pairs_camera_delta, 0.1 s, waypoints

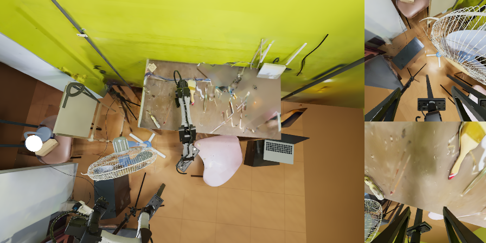R 2 -129 1147, -3 17 99, 96 -27 8, 62. L -480 476 878, -35 -10 93, 58 -80 14, 93. Camera 1254, 0 -17 -98

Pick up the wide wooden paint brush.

R: position x=+44 y=-30 z=+50 rotation rx=-1.4 ry=+2.5 rz=+6.0
